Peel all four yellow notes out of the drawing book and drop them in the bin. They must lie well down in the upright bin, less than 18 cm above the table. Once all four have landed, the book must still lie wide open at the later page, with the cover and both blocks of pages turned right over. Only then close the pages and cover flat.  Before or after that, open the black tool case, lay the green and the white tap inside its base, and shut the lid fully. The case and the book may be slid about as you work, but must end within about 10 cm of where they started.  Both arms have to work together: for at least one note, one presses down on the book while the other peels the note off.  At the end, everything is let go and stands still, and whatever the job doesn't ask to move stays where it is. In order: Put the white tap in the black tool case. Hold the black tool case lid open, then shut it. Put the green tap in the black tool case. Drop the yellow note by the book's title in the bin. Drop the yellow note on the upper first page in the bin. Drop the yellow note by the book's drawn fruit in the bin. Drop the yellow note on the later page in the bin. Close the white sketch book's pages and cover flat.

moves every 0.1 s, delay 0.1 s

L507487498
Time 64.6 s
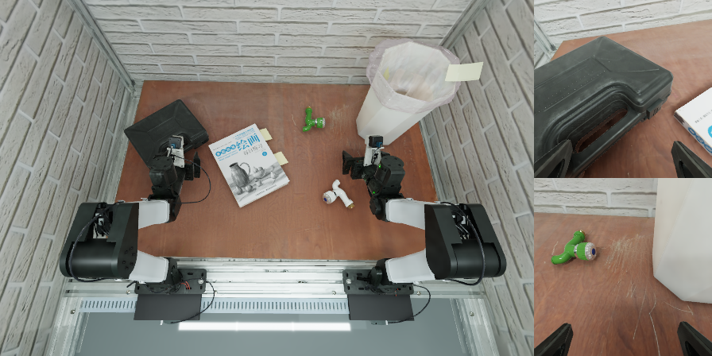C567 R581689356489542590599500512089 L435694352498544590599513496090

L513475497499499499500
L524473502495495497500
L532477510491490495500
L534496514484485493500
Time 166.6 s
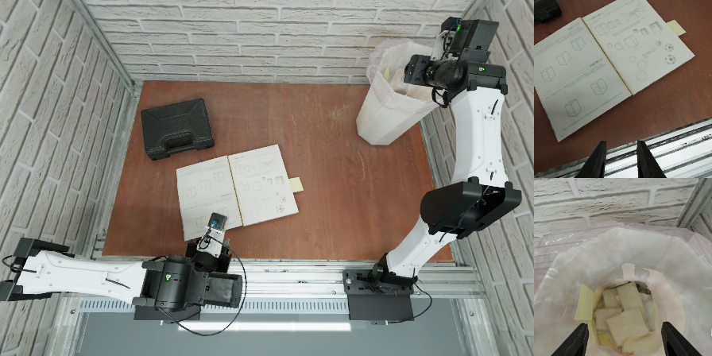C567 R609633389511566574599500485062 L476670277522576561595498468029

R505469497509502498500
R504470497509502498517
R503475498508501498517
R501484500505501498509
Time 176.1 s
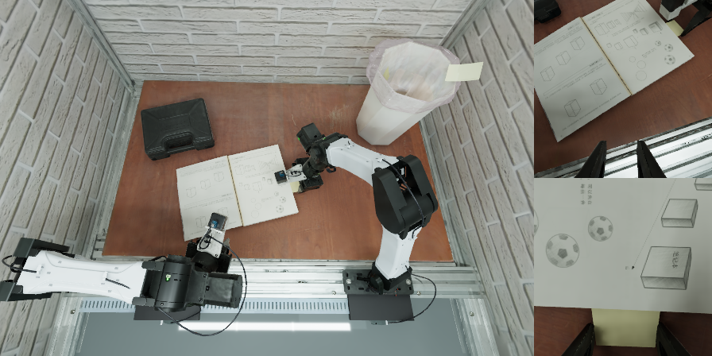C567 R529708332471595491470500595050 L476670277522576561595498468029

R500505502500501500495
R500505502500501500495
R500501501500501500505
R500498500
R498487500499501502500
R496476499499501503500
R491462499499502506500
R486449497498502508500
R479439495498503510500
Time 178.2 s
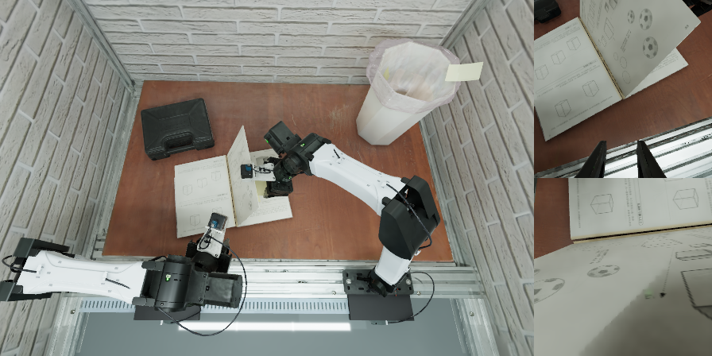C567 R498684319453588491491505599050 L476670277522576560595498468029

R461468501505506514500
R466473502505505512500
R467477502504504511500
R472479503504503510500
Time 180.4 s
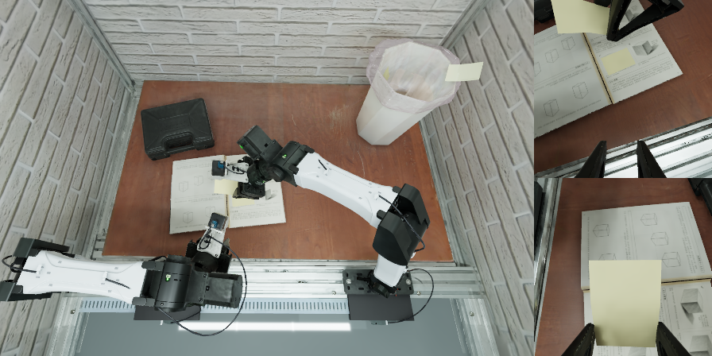C567 R480672316440580498497501600050 L476670277522576560595498468029

hold
hold
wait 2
R512494507501505500500
R524488514502510501500
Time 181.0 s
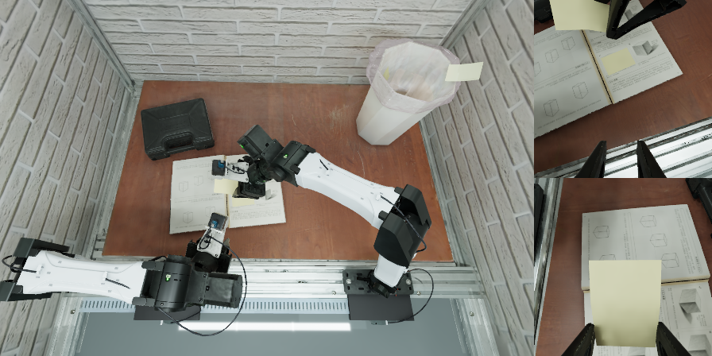C567 R481671316440580498497500600050 L476670277522576560595498468029

R534483519502514502500
R539484521502516501500
R536488522502516501500
R535493520501516500500
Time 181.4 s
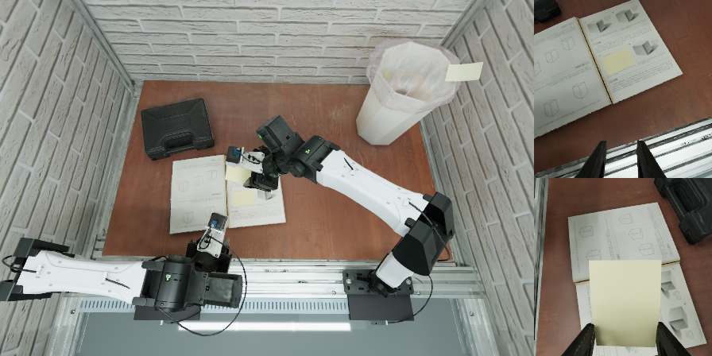C567 R491663322438578510511497599050 L476670277522576560595498468029

R535495520501516500500
R536494521501517501500
R536492521501517501500
R535491522501517501500
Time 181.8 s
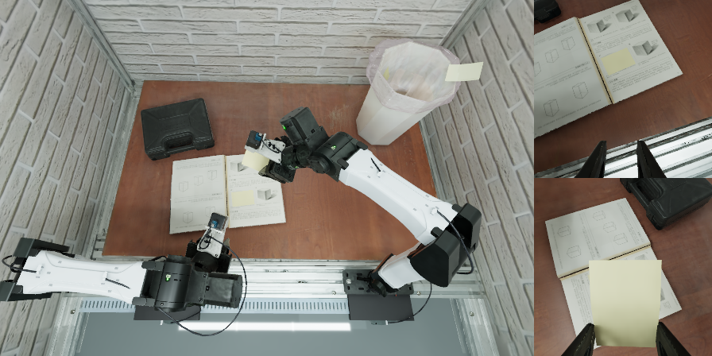C567 R504656330439576524530495595050 L476670277522576560595498468029

R535491522501517501500
R536493521501517501500
R537495520500518500500
R537495519500518500500
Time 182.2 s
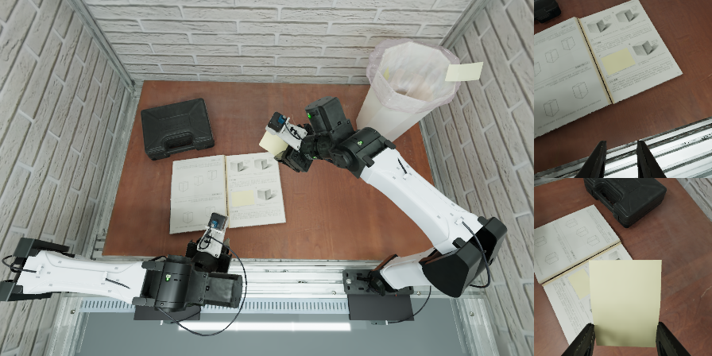C567 R514650336442573536545492589050 L476670277522576560595498468029

R537495520499518500500
R537494520499518501500
R537493520500518501500
R536490521501518501500
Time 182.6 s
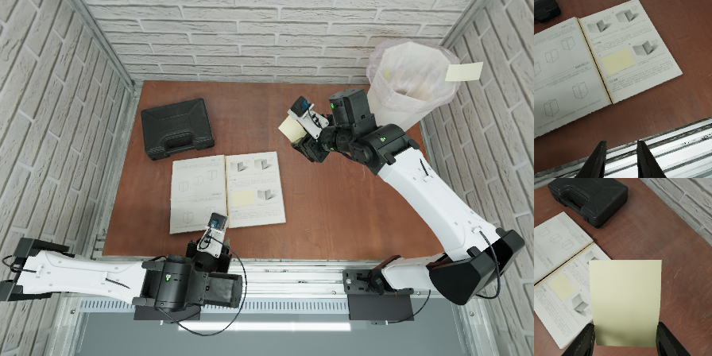C567 R528645344450571549564492577050 L476670277522576560595498468029

R536487521501517501500
R536485523502518502500
R537484523502518502500
R537486522502517502500
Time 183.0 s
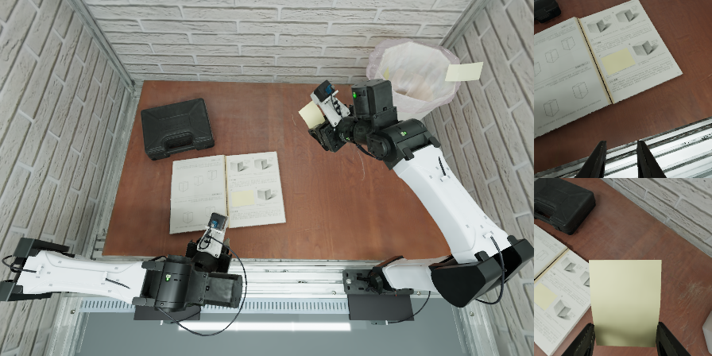C567 R540639351458569559577492563050 L476670277522576560595498468029

R537485522502517502500
R537486523502517502500
R537487523502517501500
R537489524501517501500
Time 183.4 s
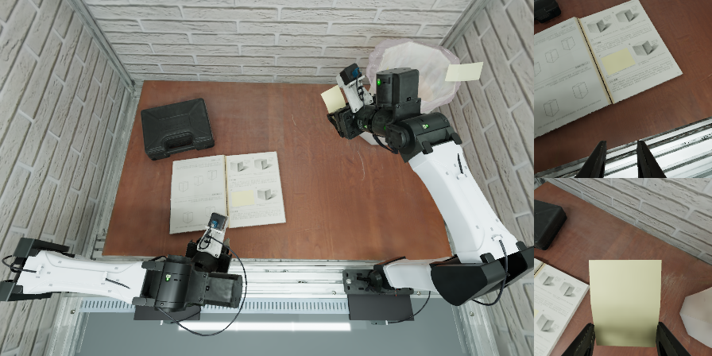C567 R551633356466566567586492550050 L476670277522576560595498468029

R537493525500516501500
R537497527499516501500
R538502528498516501500
R538503528498516501500
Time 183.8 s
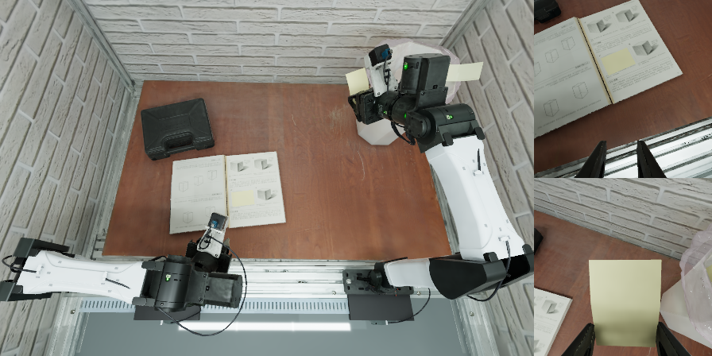C567 R565625363478562575594493533050 L476670277522576560595498468029

R538503528499516501500
R538502529499515501500
R539503529499515502500
R540504530499515502500
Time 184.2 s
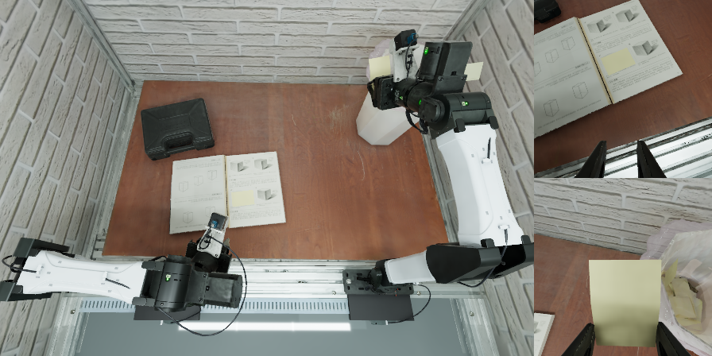C567 R577622370489560579598495517050 L476670277522576560595498468029

R540508529499514502500
R540510529498513501500
R541513530498513501500
R541514530499512501500
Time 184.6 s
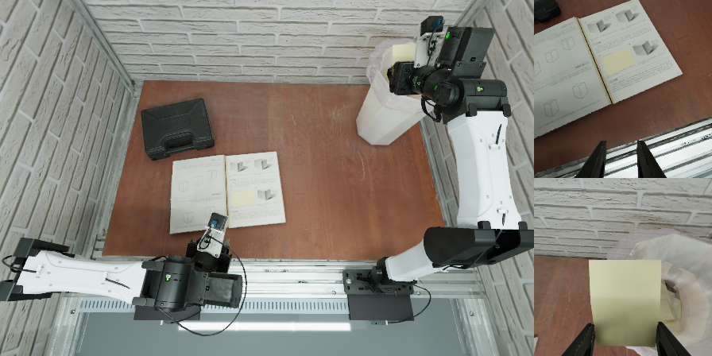C567 R590620377500559581600497503050 L476670277522576560595498468029

R538517528499511501500
R534516526499510501500
R528513525500509501500
R519511520500506501500
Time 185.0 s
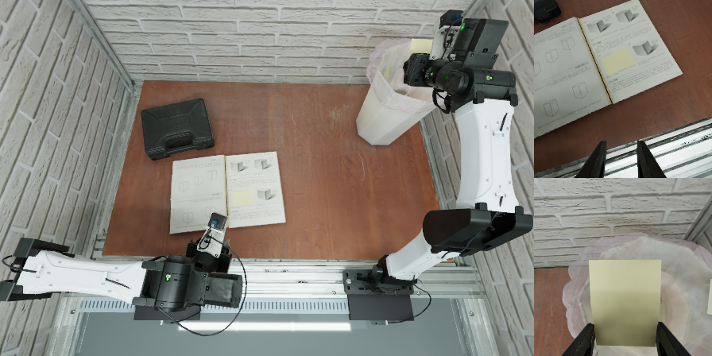C567 R601621383507559580600498492050 L476670277522576560595498468029

R516512518500505500500
R515512517499504500500
R516512518499504500500
R516514517499504500500
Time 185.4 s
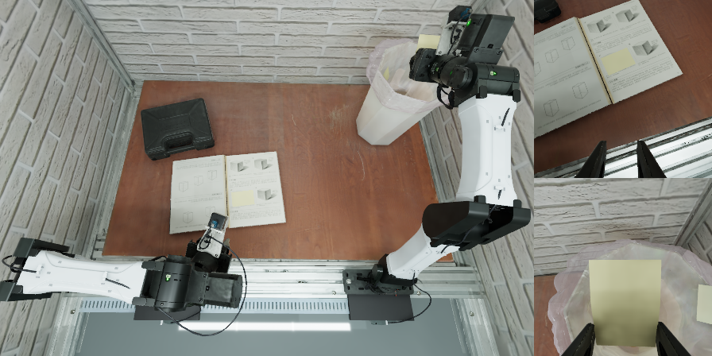C567 R605620385510558581599499489050 L476670277522576560595498468029

R514517515498504500500
R513517514498504500500
R513516515498504500500
R514516515498504500500
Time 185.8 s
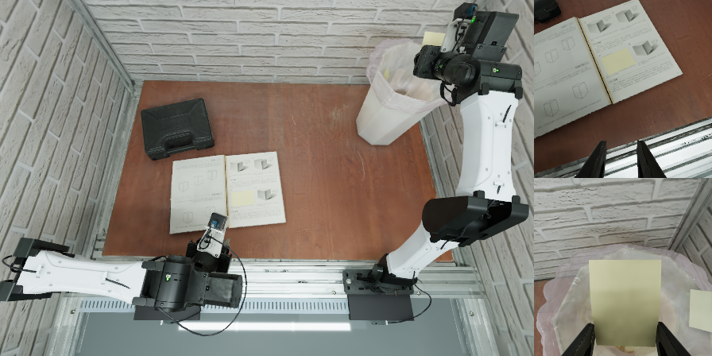C567 R607620387512558581599499486050 L476670277522576560595498468029

R511516514498503500500
R508517512498502500500
R506517510497502500500
R505516510497502500529
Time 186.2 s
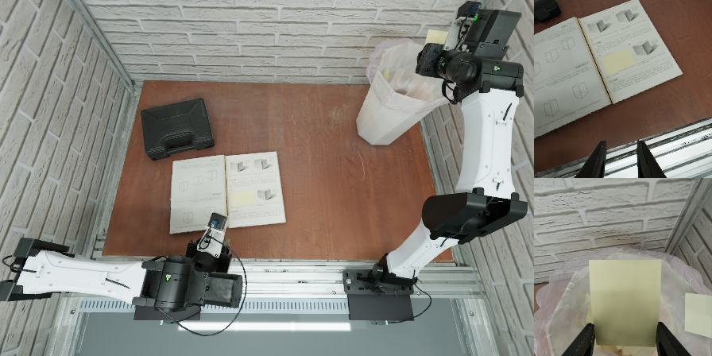C567 R609620388513557581599500485050 L476670277522576560595498468029

R505517510497502500529
R505517510497501500517
R504516509
R503510506
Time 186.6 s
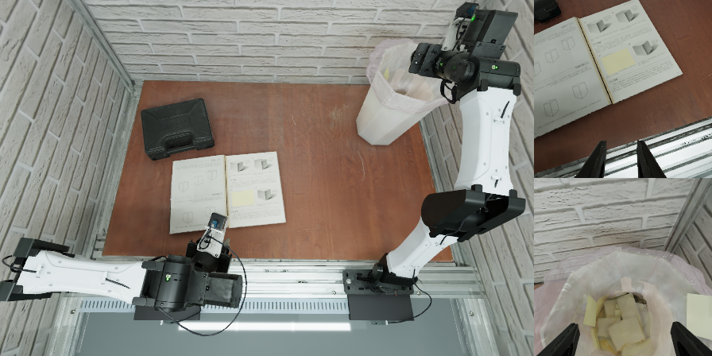C567 R610624390513560579599499484078 L476670277522576560595498468029

R502502503
R501496501
R500496500
R500496500
R500496500
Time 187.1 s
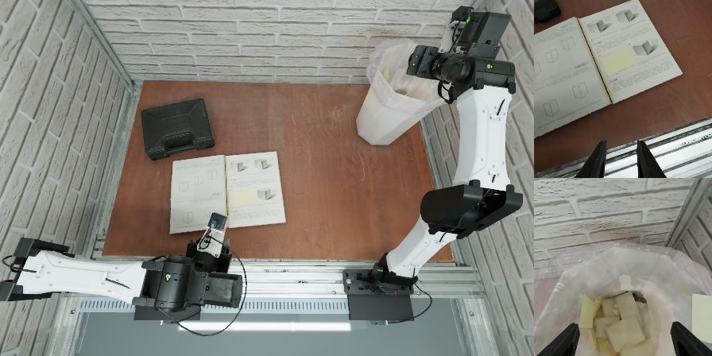C567 R610625390514560579599499483078 L476670277522576560595498468029

R500497500
R500497499
R500498499
R500498499
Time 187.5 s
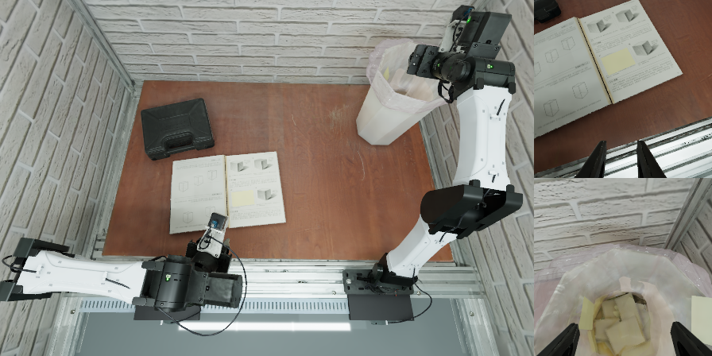C567 R610625390514560579599499483078 L476670277522576560595498468029

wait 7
L510510500495498502500
L520521499490496504500
L527530499484494505493
L533535498480494506493
L533531499477494503491
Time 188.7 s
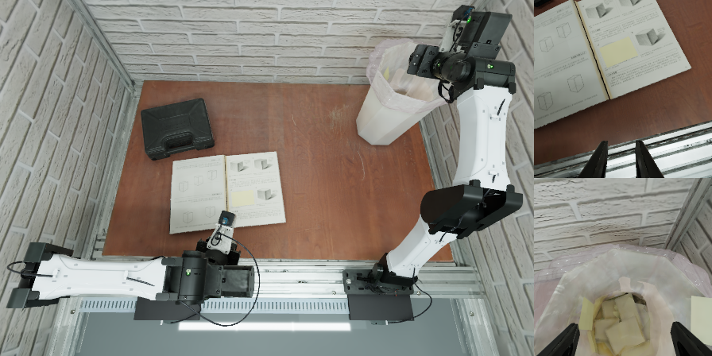C567 R610625390514560579599499483078 L480679277510584553597504475023

L532527500475493500495
L535525504478495498494
L538525506481496498500
L541526507483498498500
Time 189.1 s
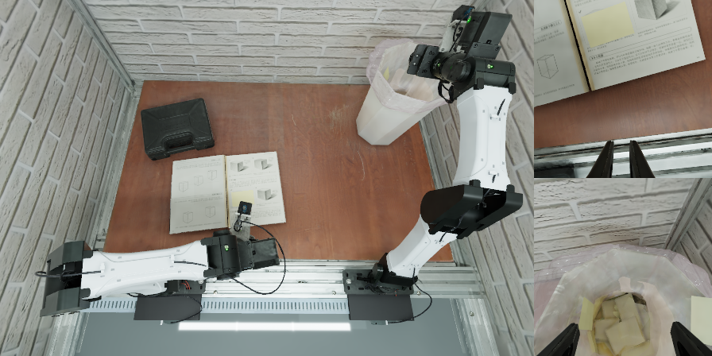C567 R610625390514560579599499483078 L489687280503594534599503483015

L542524509486498497500
L543523511489499497500
L542522512491499496500
L536528512492499497500
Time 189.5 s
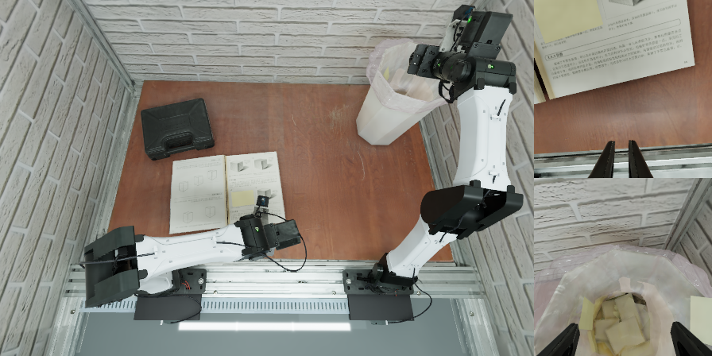C567 R610625390514559579599499483078 L499694283502597524599502486015

L530534511493499497500
L520527507495499498500
L515522505497500497500
L511517505499500496500
